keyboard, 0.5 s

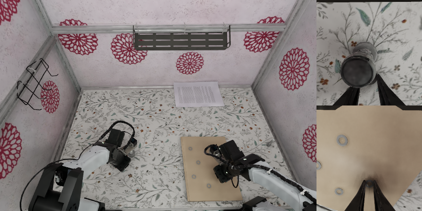R 271 858 306, -16 96 22, 89 4 45, 18. L -170 868 361, 16 96 21, 78 0 -62, 36. Camera 882, -1 77 64, 100 1 0

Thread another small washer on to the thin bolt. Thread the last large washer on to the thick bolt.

R> d17 r50 w36 i2 e7 x7 L> d3 r73 w11 k1 q1 x7
